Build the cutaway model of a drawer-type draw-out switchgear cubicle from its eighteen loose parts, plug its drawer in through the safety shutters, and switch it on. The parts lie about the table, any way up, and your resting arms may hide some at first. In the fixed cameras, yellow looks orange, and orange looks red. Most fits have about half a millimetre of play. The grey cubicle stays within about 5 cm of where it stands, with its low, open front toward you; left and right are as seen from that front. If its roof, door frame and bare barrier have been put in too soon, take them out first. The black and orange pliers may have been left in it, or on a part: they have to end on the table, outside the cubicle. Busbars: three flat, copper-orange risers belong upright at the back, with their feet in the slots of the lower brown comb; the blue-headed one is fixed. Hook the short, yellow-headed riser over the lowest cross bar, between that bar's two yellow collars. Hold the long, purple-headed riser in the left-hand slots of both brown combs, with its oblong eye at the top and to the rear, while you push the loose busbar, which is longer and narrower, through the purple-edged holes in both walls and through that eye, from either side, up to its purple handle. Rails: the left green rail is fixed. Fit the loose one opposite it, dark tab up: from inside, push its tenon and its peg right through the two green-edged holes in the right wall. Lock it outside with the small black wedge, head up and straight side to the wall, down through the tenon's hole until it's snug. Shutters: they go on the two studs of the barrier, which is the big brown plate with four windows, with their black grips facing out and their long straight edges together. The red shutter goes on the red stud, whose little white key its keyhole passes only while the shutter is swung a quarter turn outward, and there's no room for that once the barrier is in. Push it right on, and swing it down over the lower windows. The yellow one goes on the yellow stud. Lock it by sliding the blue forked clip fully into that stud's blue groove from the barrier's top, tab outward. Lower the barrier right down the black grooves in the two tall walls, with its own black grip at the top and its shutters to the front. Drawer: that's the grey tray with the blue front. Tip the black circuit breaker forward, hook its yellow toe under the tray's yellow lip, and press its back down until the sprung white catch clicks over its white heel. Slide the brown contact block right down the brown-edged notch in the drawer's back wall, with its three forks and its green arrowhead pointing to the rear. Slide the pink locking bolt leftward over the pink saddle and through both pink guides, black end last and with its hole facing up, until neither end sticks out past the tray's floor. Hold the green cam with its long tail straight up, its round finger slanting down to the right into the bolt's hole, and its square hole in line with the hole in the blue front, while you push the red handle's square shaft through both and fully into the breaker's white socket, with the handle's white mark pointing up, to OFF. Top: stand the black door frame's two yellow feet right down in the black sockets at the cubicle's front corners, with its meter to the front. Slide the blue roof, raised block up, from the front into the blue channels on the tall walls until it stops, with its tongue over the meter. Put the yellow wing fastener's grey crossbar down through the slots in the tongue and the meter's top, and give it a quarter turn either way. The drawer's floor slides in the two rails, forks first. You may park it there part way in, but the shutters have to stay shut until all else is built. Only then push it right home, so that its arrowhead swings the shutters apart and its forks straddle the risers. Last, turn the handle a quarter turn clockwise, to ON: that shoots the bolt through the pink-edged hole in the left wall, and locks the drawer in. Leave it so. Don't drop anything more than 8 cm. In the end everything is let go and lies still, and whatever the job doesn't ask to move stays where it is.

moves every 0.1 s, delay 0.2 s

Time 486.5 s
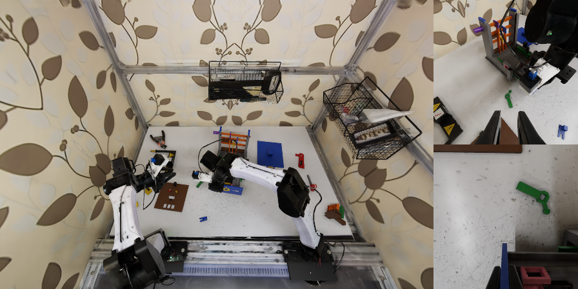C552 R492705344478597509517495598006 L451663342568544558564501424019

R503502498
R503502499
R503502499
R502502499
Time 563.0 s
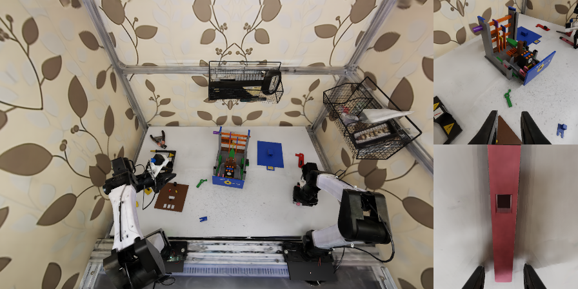C552 R601723333503600496595496468038 L451664341568545558564501423026

hold
R500501500500499501462
R499501500500499501462
R499501500500499501484
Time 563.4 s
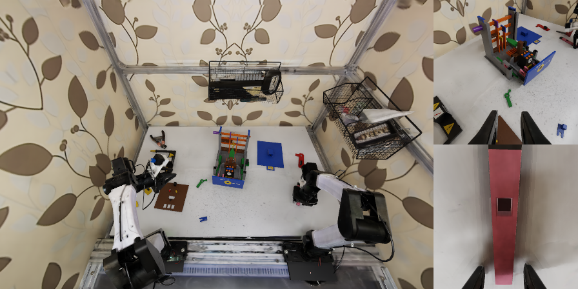C552 R601723333503600496595496468016 L451664341568545558564501423026

R499501500499499501485
R499500500500499501485
R499500500500499501485
hold
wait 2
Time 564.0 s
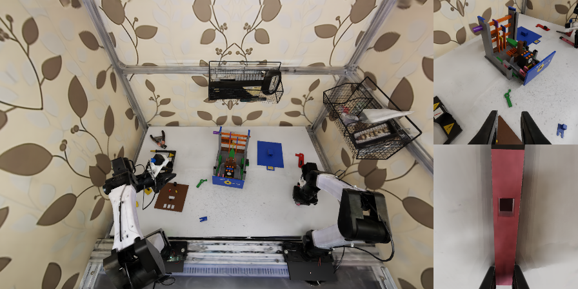C552 R601723333503600496595496469015 L451664341568545558564501423026

hold
R499495500 L506507505496500501500
R499490500 L511513510492500503500
R498480501 L519520518487498505500
R498470503 L522525525485495507500
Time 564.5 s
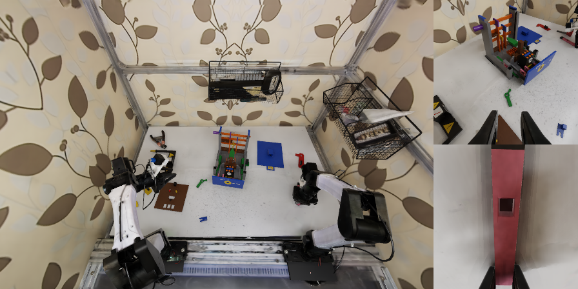C552 R601723333503600496595496469015 L452664342568547556564500423026

R498467505502499501490 L518525526486492507500
R490469513507496503490 L519521529488487506500
R482475517509493505490 L521518531491484504500
R476478521511490506490 L526514532493483503500
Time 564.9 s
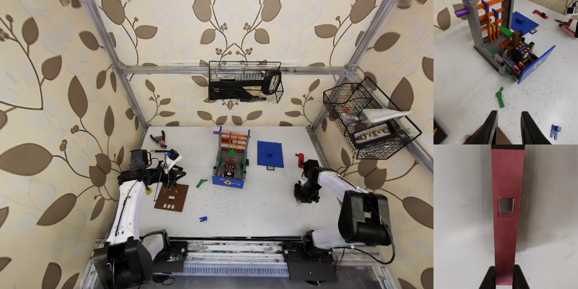C552 R601717335503600496595496470015 L461671348565559548564492423026

R473478526513489507490 L528509532495481501500
R472477528515488508490 L530504532497480498500
R472476531516488508490 L531500530499480497500
R471474532517488508490 L533496527501479494500
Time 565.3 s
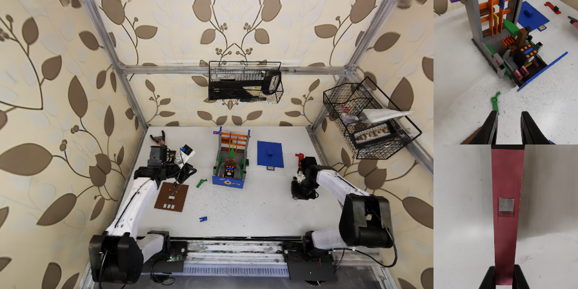C552 R594714338497600502598503480015 L473675353559565548571487431026

R469473532518488509490 L535493524502479491500
R469473531518488509490 L536490522503480489500
R467471530518488509490 L536487519504480486500
R465469531519487510490 L538484516504481484500
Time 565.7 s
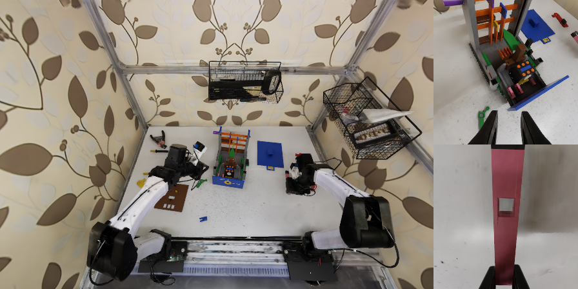C552 R587712343490599510599511491015 L484675357555564553578482440026

R466468529518487510490 L535483513504482484500
R464465528519486510490 L535480509504483482500
R461463527520486511490 L535479506503483481500
R465464525518487510490 L529481505503485482500
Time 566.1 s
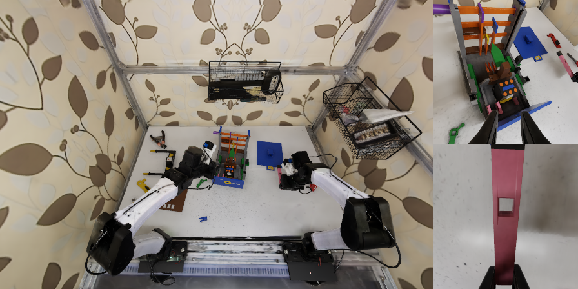C552 R578708349480596519598519506015 L499673357556557560582471451026

R463461524519486511490 L530480502502485480500
R460459523520485512490 L531479499502485478500
R464462520518487511490 L526481498502488481500
R461459518519486511490 L527481498501489480500
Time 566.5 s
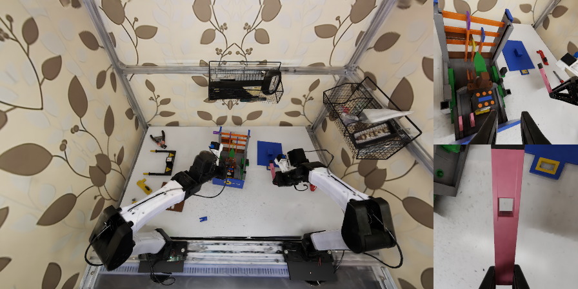C552 R568703353470592526594525521015 L510670354558549565581458459026

R459455518520485512490 L528481499500488479500
R464457516518487511490 L523484500501489482500
R462454514519486512490 L521489510502492486500
R459451512520485513490 L515491523504493490500
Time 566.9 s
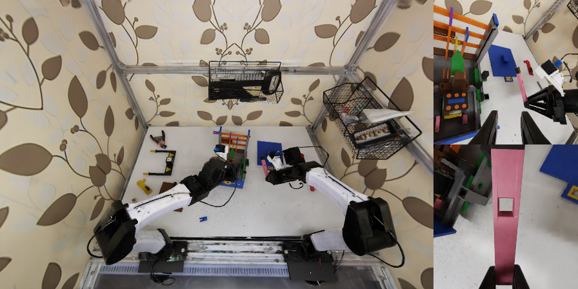C552 R560699354461587529589529534015 L518668351560543567577447465026

R464455510518486512490 L512491524504494493500
R464453509518486512490 L508485518505495493500
R467453508518487512490 L504477511506496492500
R467454506517487512490 L502477509506497493500
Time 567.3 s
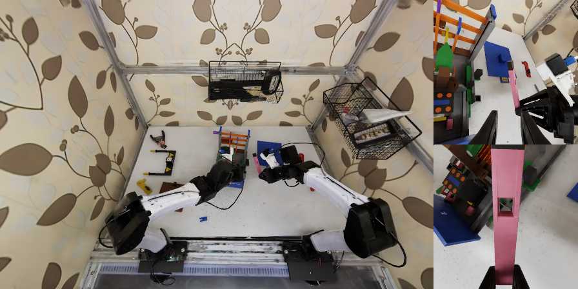C552 R550692355450581531581532549015 L523672354560543568576443469026

R471456505516489511490 L501479508506497494500
R475458505515491510490 L501480508505497494500
R477459505514492509490 L502481507505497494500
R479460504513492509490 L501483506505497495500
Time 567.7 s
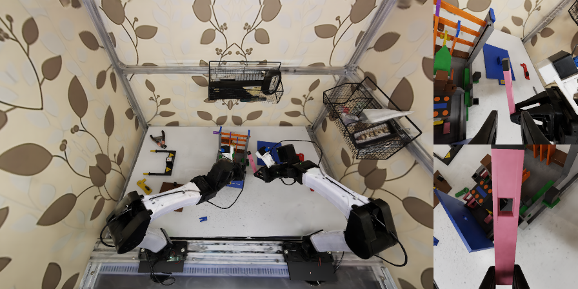C552 R544688355443576531575532558015 L524671355560541569575442469026

R481461505513493509490 L500488504503498497500
R482463504513493509490 L500494502
R482464503512494508490 L500497501
R482464503512494508490
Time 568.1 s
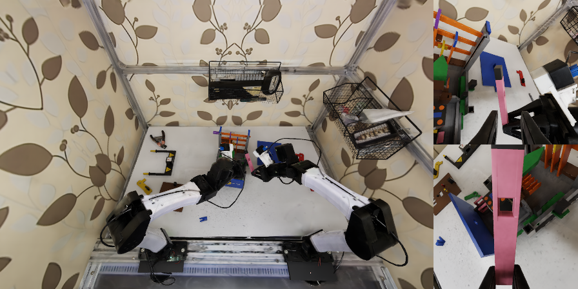C552 R540685355439572531570532563015 L524667356560535572573440468026

R484464503512494508490
R487465504511495508490
R489466505511496507490
R490467505510497507490
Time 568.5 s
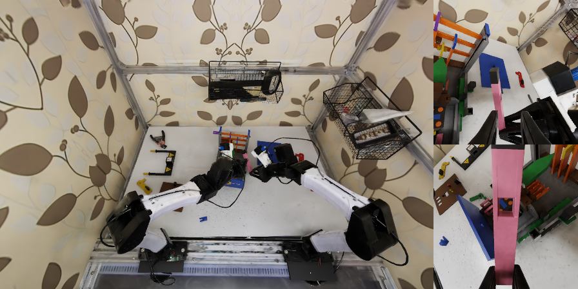C552 R538684354436571531568532566015 L524666356560535572573440468026

R490468505510497506490
R490468505510497506490
R491468505510497506490
R492473504508498506490
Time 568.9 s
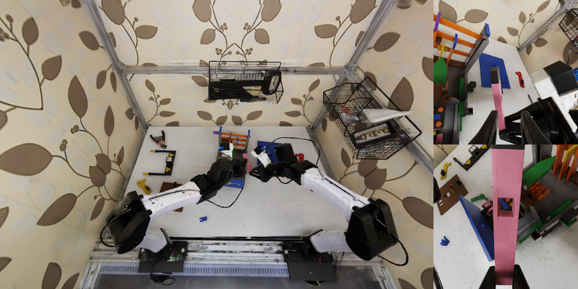C552 R538683354436570531567532567015 L524666356560535572573440468026

R495483502505499504490
R497495500
hold
R500502500
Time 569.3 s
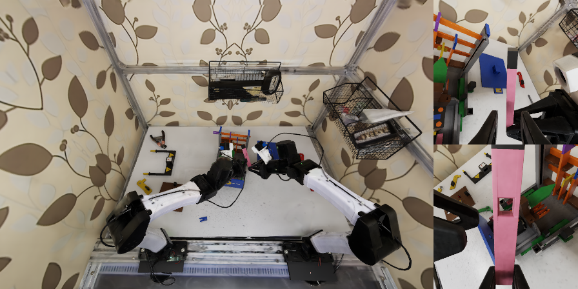C552 R536675355431564535564529571015 L524666356560535572573440468026

R501503500
R501503500
R501502500
R501502500
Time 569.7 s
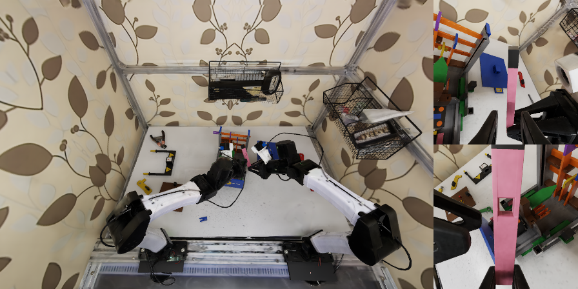C552 R536675355431564535564530571015 L524667356560535572573440469026

R501502500
R501502500
R501502500
R501502500
R500502500
R501502500
R501502500
R501502500
R500502500
R500502500
R500502500 L504500504501501500500
R500502500 L507501509502501499500
R500502500 L511503512
R501502500 L513506513
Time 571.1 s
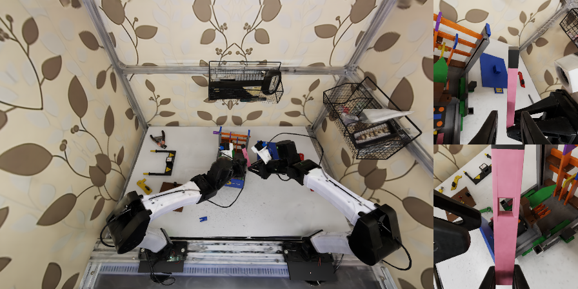C552 R536675355431564535564530571015 L524666357560535572573439469026

R501502500 L512506510
R500502500 L510503509502502500500
R501502500 L510502508503502500500
L509502508502502500500
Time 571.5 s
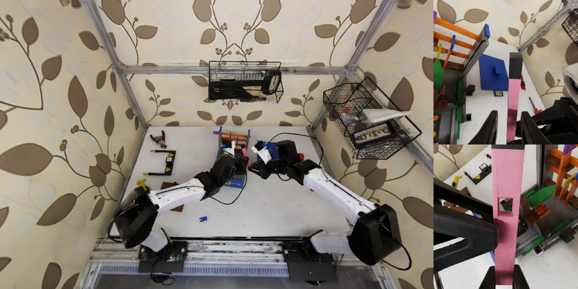C552 R536675355431564535564530571015 L527668360560535572573439469026

L509503507
L508504506
L508504505
L507504504
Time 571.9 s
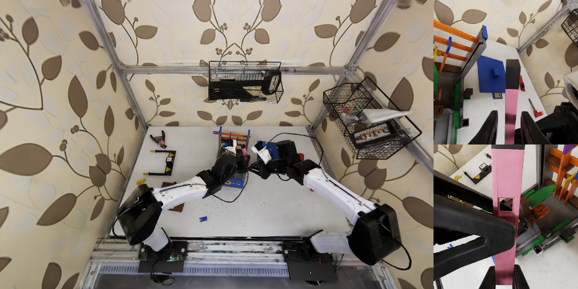C552 R536676355431564535564530571015 L528668362560535572573439468026

L506504504
L505502503
L504502502502501500474
L504503502502501500474
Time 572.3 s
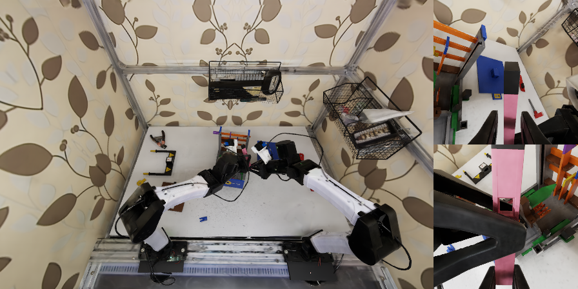C552 R536676355432564535564530571015 L529668363560535572573439468026

L503503502502501500491
L503502501502501500491
L502502500501501500491
R498500499 L502502500
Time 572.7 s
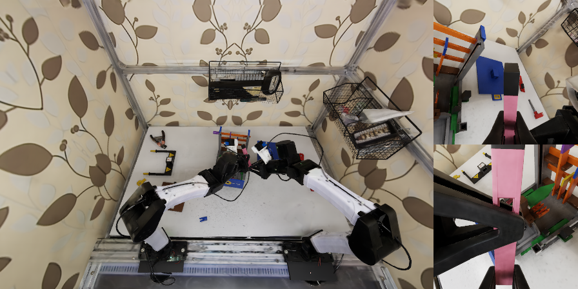C552 R536676356432564536565529570015 L530668364561534572573440467009

R498500498 L501502500
R498500498 L501502499
R497499498
R497499498
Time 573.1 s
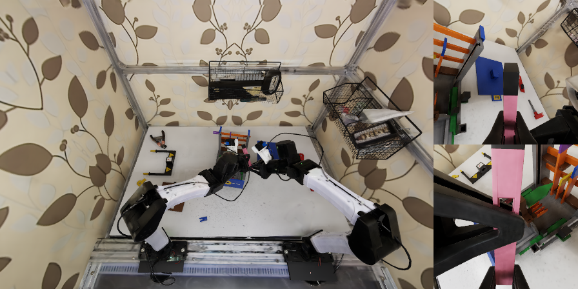C552 R536676356433565536565529570015 L530669364561534572572440467009

R497499498
R497499498
R497499498
R497499498
R498499498
R498499498
R498499498
R498498498
R502503502500501499514
R506508505499503497514
R506507505499503497512
R509508508500505495500 L499502500
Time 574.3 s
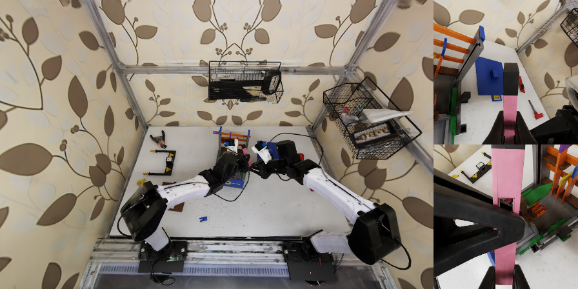C552 R535676355431564534564530571028 L530668364561533572572440466010

R511502505501504496500 L499503500
R513498503501503498500 L499503499
R518494500501504497500 L499503499
R523490498501504497500 L499503499
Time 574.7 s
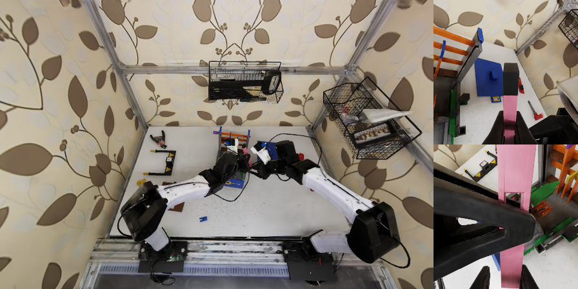C552 R535677355431564533563532571028 L530668364561532572572440465010

R526482494502503497500 L499502500
R528476492504502497500 L499502500
R522479496506501497500 L498502500
R516484501506502496500
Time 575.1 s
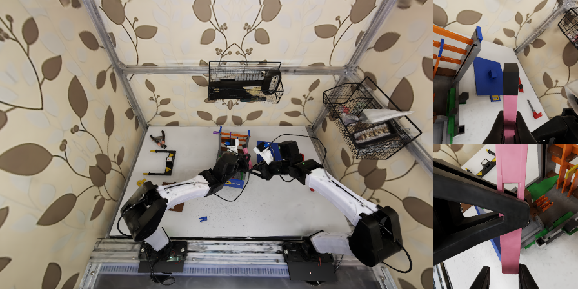C552 R539675352430565531563535569028 L530669364562533571572440465010

R513492505505503496500
R513495507505504495500
R513494508505504495500
R513494509506504495500 L500498501
